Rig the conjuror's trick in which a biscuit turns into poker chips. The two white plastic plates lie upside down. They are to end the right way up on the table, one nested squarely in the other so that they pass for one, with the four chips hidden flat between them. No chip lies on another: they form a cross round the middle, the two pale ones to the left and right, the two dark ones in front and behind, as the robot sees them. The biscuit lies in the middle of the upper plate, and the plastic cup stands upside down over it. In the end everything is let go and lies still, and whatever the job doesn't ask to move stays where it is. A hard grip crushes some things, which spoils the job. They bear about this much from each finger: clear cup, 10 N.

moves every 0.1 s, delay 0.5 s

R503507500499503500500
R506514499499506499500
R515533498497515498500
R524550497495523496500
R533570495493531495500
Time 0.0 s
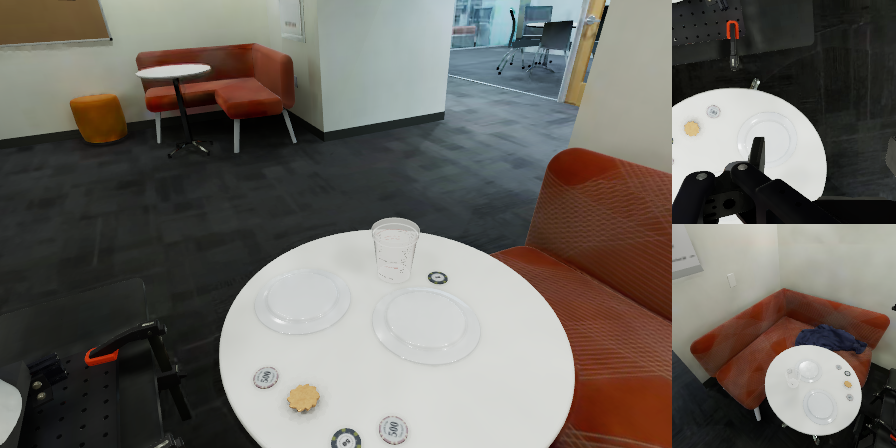C531 R427498375488598513468484593088e350447283

R539582493492537494500
R542589492491540494500
R542591492492541494500
R541591494492542495500
R541591495493542495500
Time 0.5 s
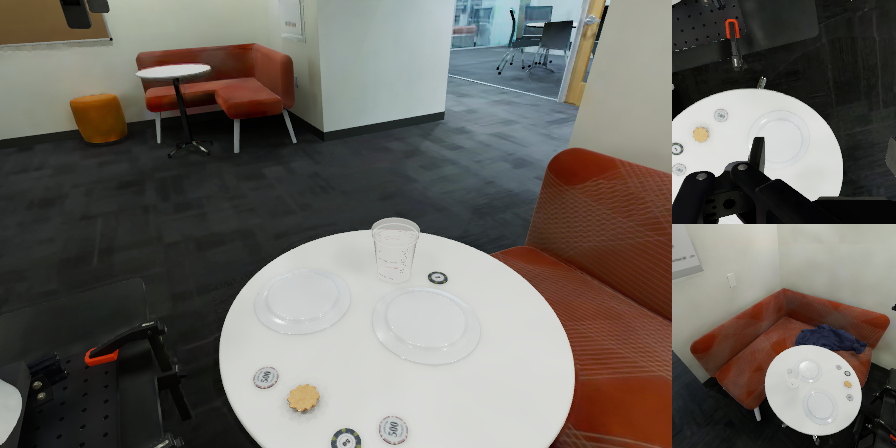C531 R432510375492599511484488598088e349446287

R541591496493542496500
R540591497493542497500
R540592498493542497500
R541593500493541497500
R540595506495541498500
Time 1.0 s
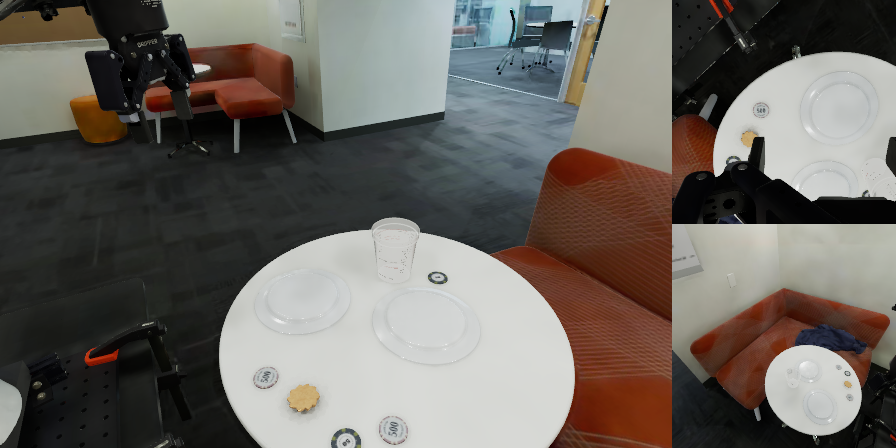C531 R447543371505600500533498594088e354442303

R537586515500538499500e709519467
R533572520503534499500e687529456
R540583520503538497500e683552461
R544597514501543496500e672571479
R544605505498542498500e650581498
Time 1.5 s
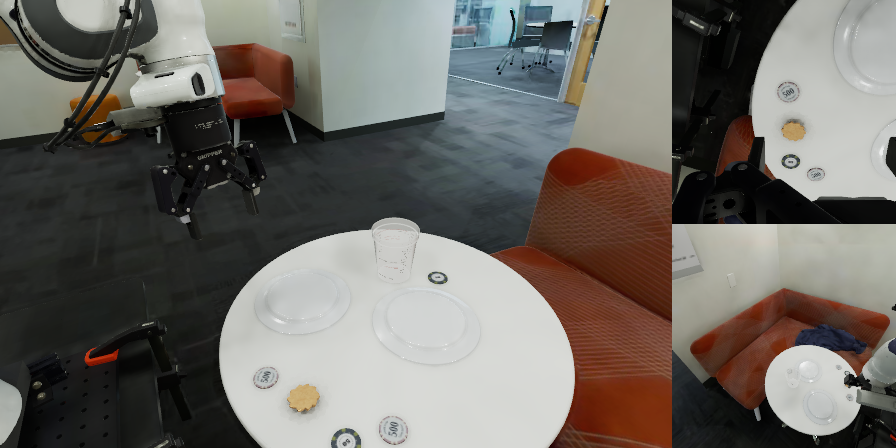C531 R461576364512597481574504568088e382435322

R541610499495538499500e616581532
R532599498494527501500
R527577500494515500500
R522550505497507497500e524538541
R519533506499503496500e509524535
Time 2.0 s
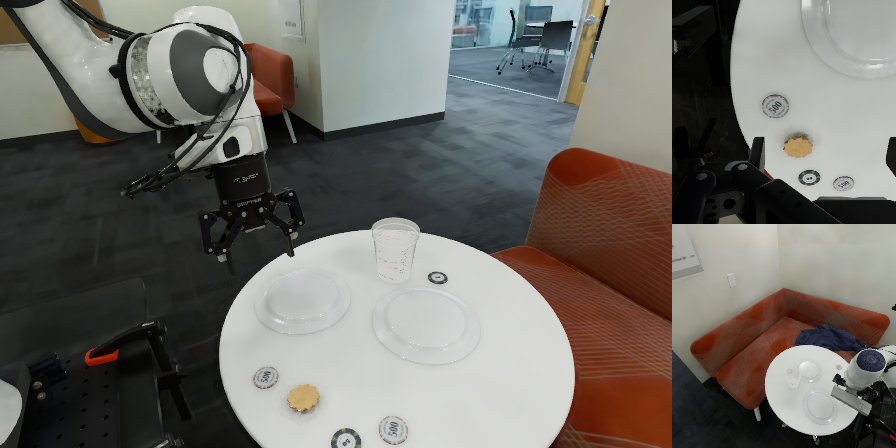C531 R472595368510597480593498537088e425442320

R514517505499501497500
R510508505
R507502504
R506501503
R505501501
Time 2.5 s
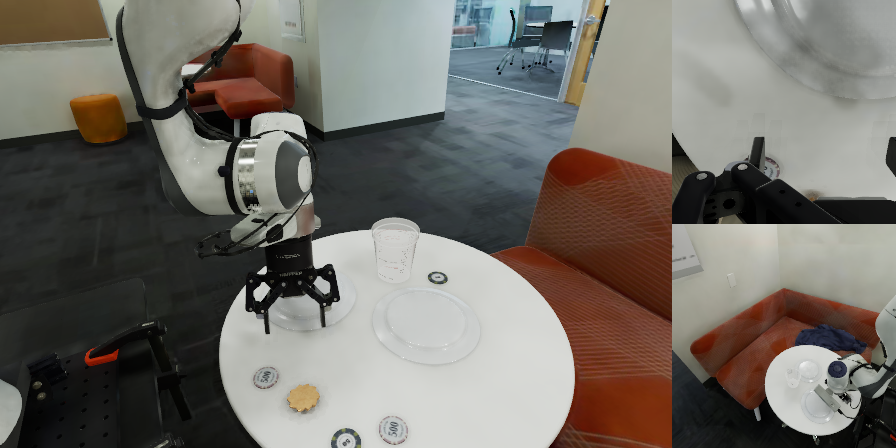C531 R479624366502596473599503515088e450461329

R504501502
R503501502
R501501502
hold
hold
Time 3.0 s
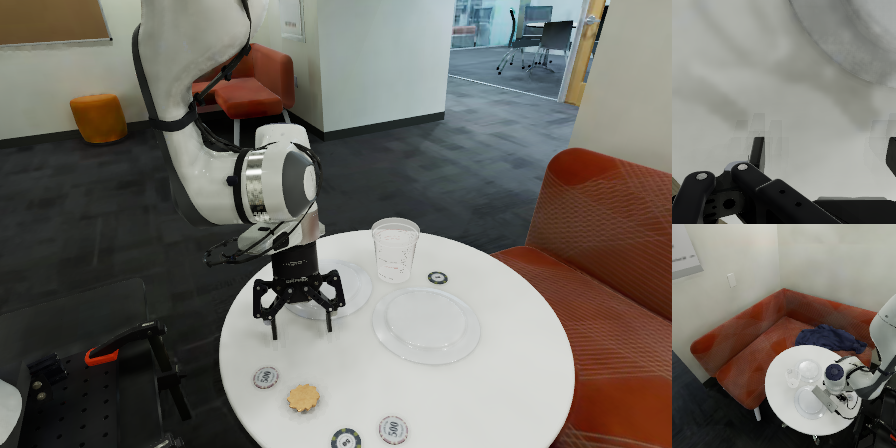C531 R481625366503596472599501515088e450463333

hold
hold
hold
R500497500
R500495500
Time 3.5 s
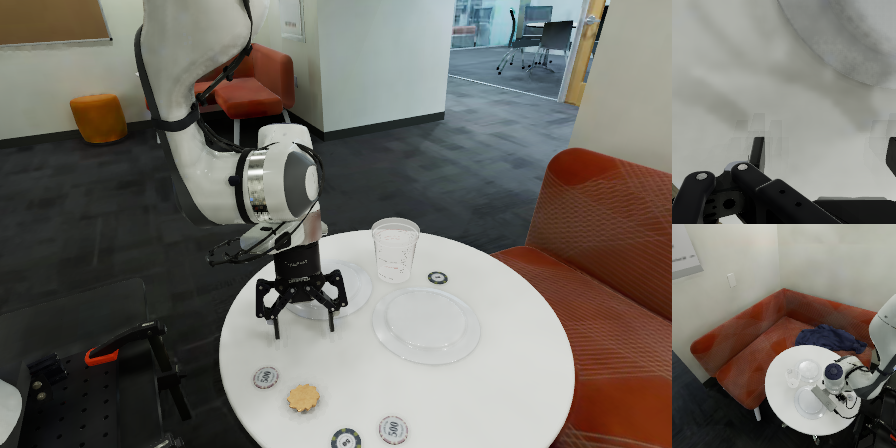C531 R481626367503596472599501514088e450463334

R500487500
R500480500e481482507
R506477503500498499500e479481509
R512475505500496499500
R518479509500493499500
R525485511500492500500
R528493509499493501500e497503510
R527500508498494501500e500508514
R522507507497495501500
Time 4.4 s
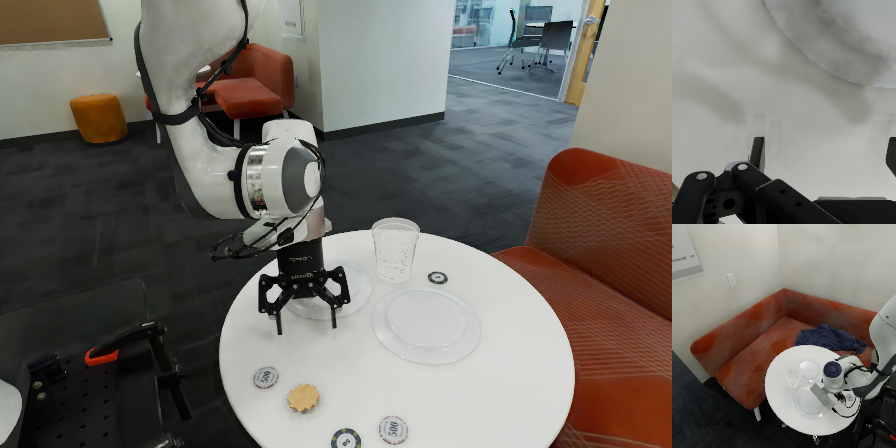C531 R483623369503596473599500512088e448462336

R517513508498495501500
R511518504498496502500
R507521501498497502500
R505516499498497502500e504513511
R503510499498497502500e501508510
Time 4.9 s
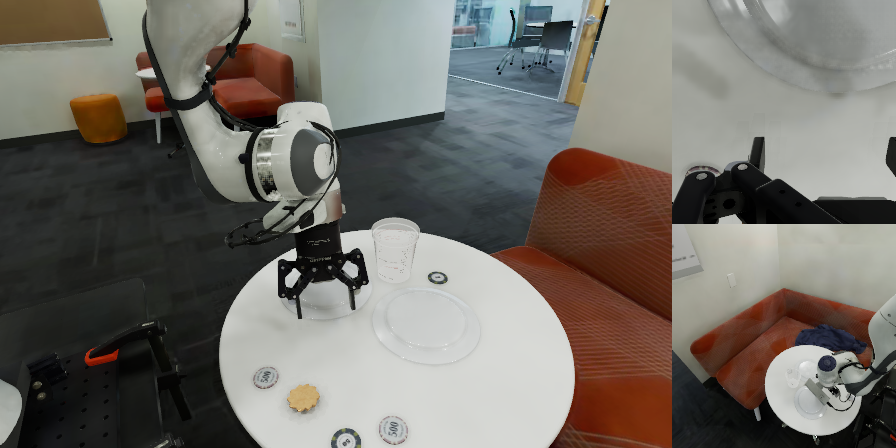C531 R493619374506597475599498517088e446462339

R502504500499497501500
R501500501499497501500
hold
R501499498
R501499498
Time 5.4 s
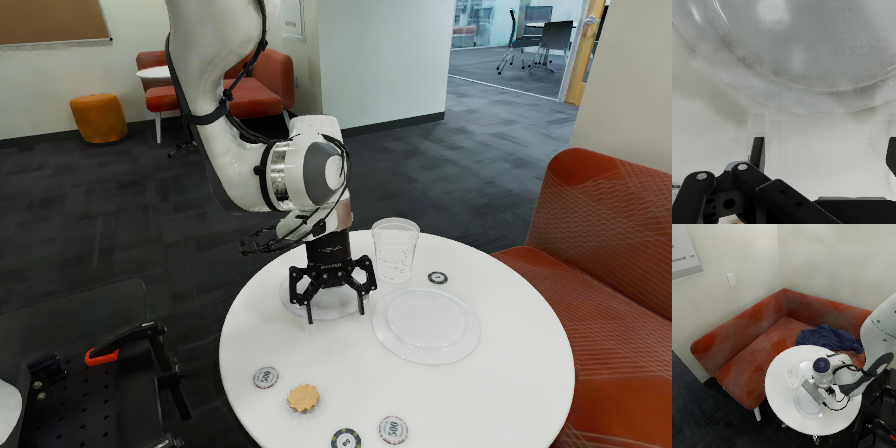C531 R495625375506596474598499518088e448466342

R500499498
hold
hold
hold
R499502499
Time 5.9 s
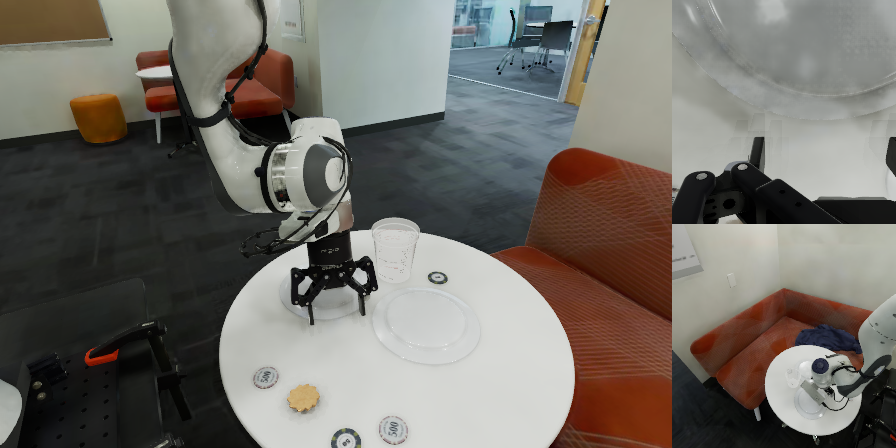C531 R496626375506596473598500520088e448467344

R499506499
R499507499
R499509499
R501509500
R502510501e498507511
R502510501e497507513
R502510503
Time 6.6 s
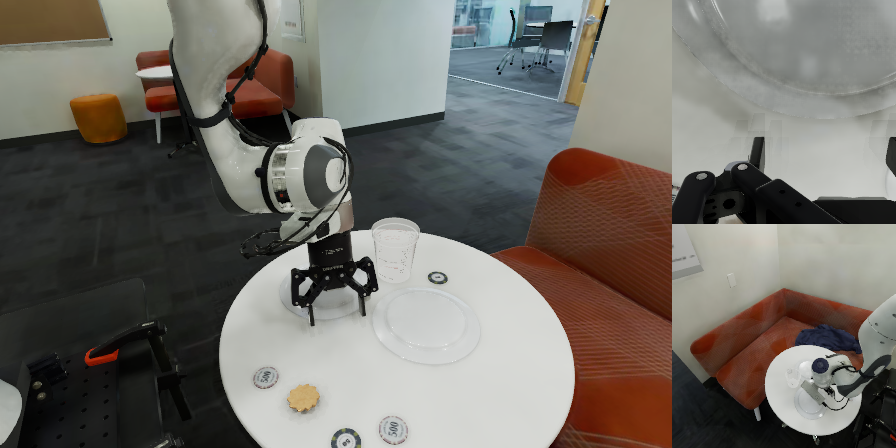C531 R495626375505596473598500521088e448468344

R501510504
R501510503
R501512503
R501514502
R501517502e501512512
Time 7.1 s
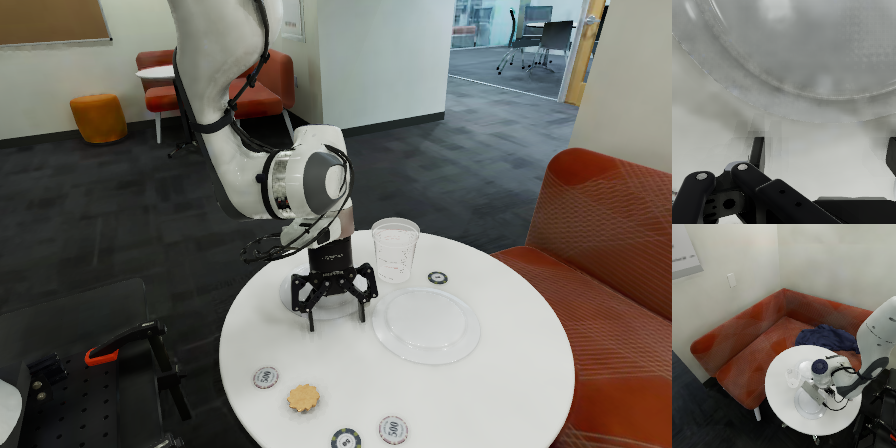C531 R495629374505596472598501520088e448469346

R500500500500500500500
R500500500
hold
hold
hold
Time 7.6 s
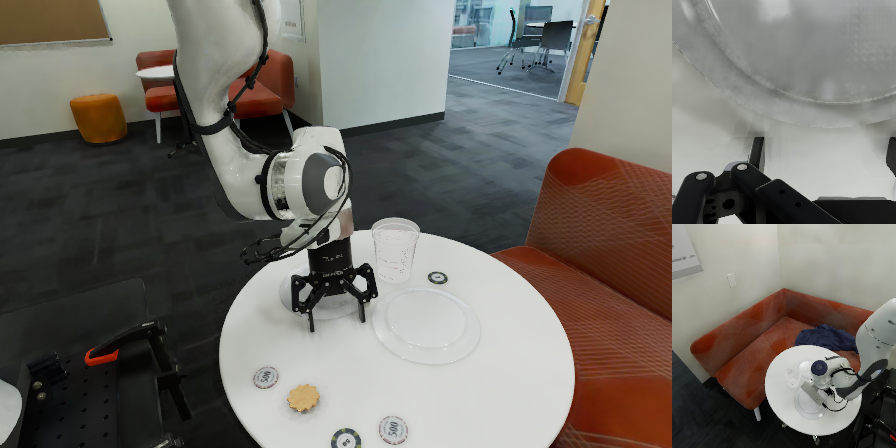C531 R495629374505596472598501520088e447469348

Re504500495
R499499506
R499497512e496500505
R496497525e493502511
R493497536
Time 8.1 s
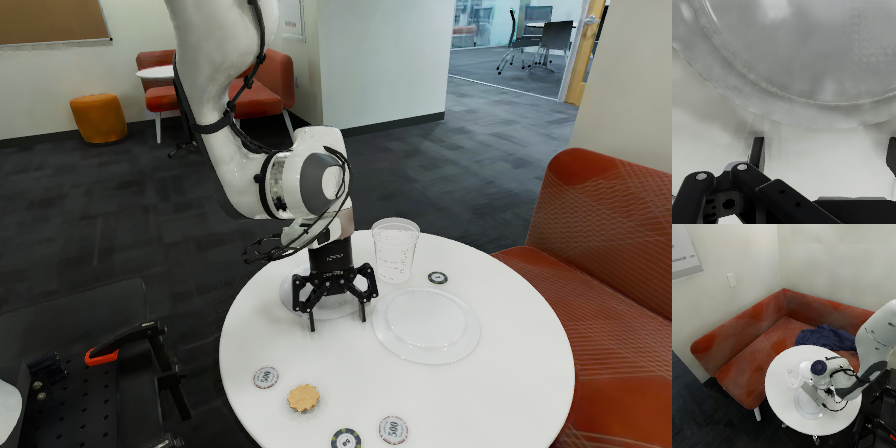C531 R495629375505596472598501521088e446470350

R491498543
R489500547
R489502547499501500500
R490503547
R491504546e491516523
R491504546499503500500e490518524
R491505546
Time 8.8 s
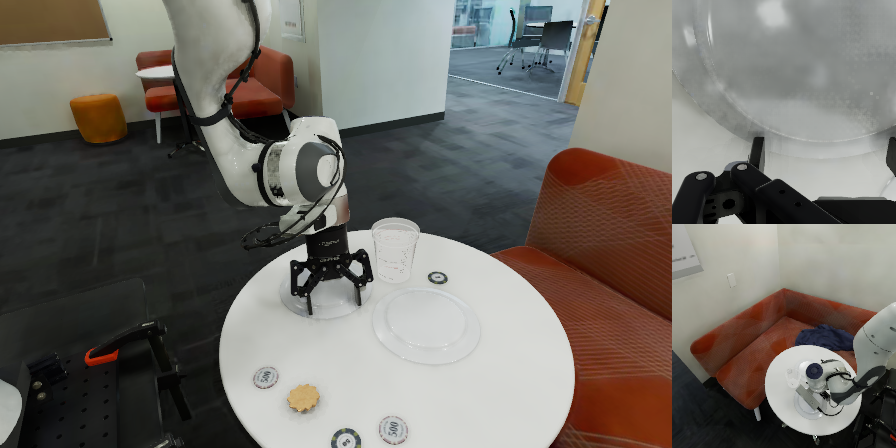C531 R493627387506596473597500522088e444471354

R492505544
R495505536
R497506530
R498506518
R499506510499503500500e498510508
